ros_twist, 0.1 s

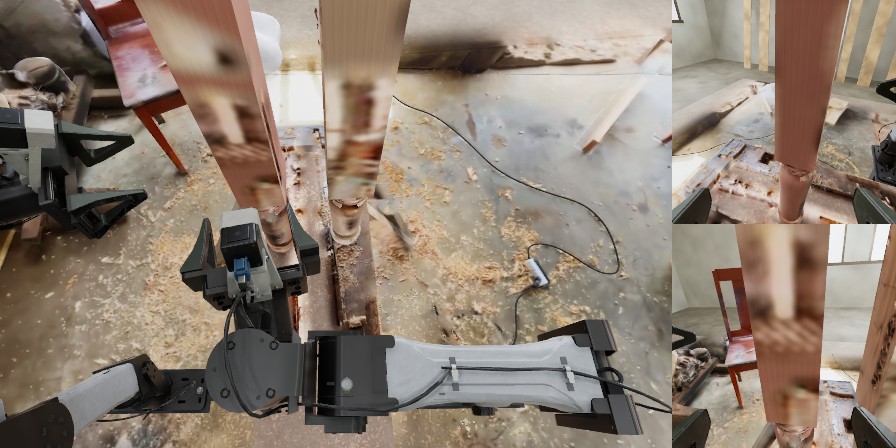R 170 52 350, 98 20 0, 20 -98 -4, 92. L 254 216 337, 38 -92 -11, -92 -38 2, 92. Camera -14 -44 728, 43 -1 -90, -1 -100 0

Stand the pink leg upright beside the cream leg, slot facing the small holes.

right_twist: {linear: {x: 0.000, y: 0.000, z: 0.000}, angular: {x: 0.04, y: 0.00, z: 0.03}}
right_gripper: {position: 0.092}
left_twist: {linear: {x: 0.000, y: 0.000, z: 0.000}, angular: {x: 0.00, y: 0.00, z: 0.00}}
left_gripper: {position: 0.092}
